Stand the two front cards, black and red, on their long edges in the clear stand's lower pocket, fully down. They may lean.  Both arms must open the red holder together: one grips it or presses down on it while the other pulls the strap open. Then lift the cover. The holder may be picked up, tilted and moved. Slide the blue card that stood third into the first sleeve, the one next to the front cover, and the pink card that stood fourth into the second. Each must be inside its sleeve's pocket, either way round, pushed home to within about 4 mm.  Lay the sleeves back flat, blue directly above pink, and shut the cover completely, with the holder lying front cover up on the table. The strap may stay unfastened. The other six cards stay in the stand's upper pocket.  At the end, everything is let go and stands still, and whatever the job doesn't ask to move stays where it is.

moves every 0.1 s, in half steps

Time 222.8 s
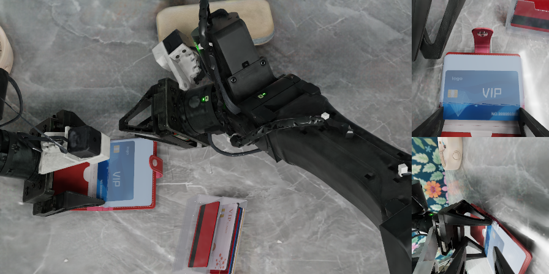C570 R474674317415553499553585506033 L465685305575566501502499400085

R515584487487504487500 L504490504501498518500
R513578487487504489500 L502488504501498514500
R513574489487504489500 L502488504501498512500
R513576489487504487500 L502490504504500508500
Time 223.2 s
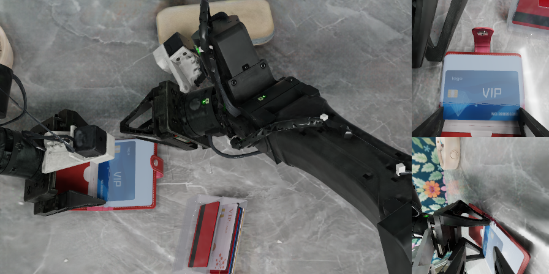C570 R474675317415553498553584506033 L465685305572569501503499400085

R513574489487504487500 L502490504504500508500
R513568489487504489500 L502488504504500508500
R510546493490504491500 L502488504504500508500
R510540493492504492500 L502490502
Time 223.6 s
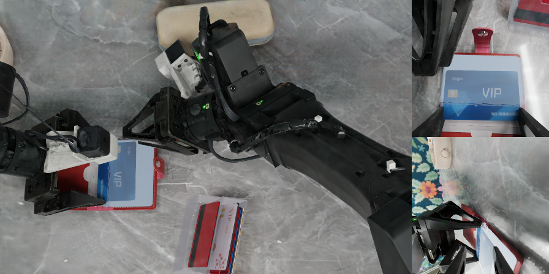C570 R475679317416554498554584504032 L465685305570572501502499400085

R510538493493502490500 L502490502
R510536493493502490500 L502490502
R511534491492502492500 L502490502
R511530491492502492500 L502490502
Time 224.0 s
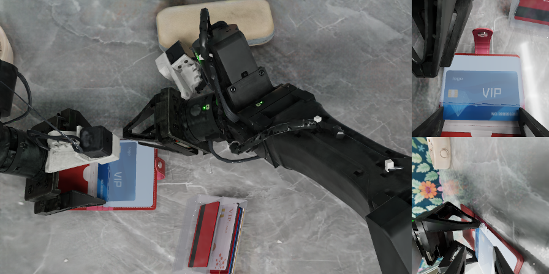C570 R475680317416554498554584504032 L465685305568573502503500400085

R511530491492502492500 L502490502
R511530491492502492500 L502490502
R511530491492502492500 L502490502
R510530493492502492500 L502492502
R511530491492502492500 L502492502
R511530491492502492500 L502492502
R511528491492502492500 L504492502
R511528491492502492500 L504492502
R511528491492502492500 L504492502
R511528491492502492500 L502492502
R511526491492502492500 L504494502
R510526493492502492500 L504494500
R511526491492502492500 L504494500
R511526491492502492500 L502494502
R511526491492502492500 L504494500
R511526491492502492500 L504494500
R511524491492502492500 L504494500
R511526491492502492500 L502494502
R510526493492502492500 L502494502
R511526491492502492500 L504494500
R511526491492502492500 L500498500500500502500
R511526491492502492500 L496502500500500508500
R511526491492502492500 L494504500501500516500
R511526491492502492500 L490506501501500524500
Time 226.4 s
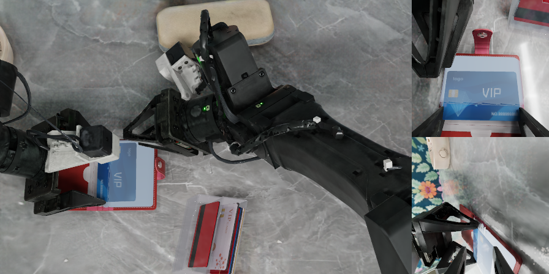C570 R475681317416553498553584504032 L465685305568573501503499400085

R510526493492502492500 L488508501500500530500
R510526493492502492500 L488508503502500534500
R506514492493502490500 L490510505502500532500
R502504494493502490500 L490512505502500530500
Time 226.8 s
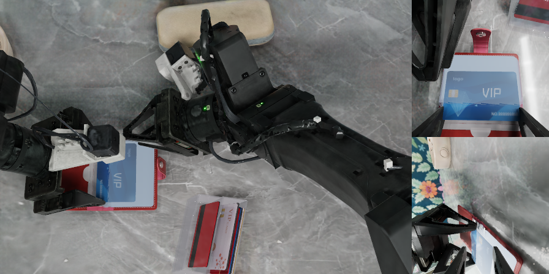C570 R475680317415553497553585504032 L465684305562578500503498400085

R502492496493502490500 L492512506503500524500
R500482498494502492500 L492514506503500522500
R510476497496502494500 L490514507503500520500
R518466495 L489514509503500518500
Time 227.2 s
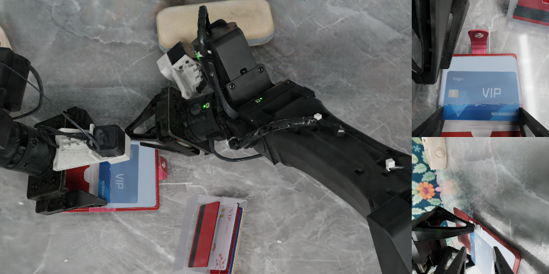C570 R475680317417556497556583501032 L466683304560580500503498400085

R522464495 L489516509505500518500
R524460493 L489516509505500516500
R524458493 L489514511505500512500
R522454495 L491510512506498508500
